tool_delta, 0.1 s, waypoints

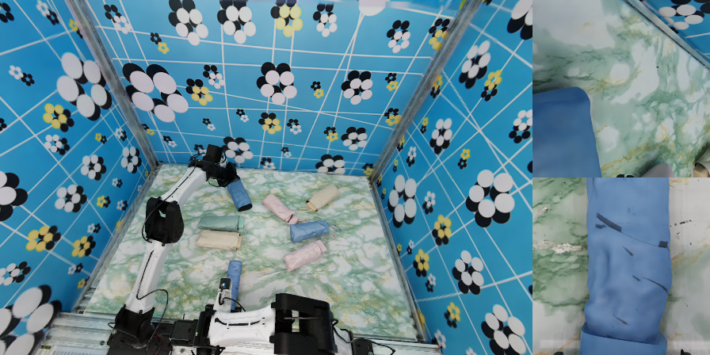R -115 844 166, 4 86 51, 100 1 -9, 62. L -118 778 692, 56 72 41, 71 -67 22, 0. Camera 874, 1 74 67, 100 -2 0

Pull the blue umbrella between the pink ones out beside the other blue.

R503506502498501500501 L499498503501499500500
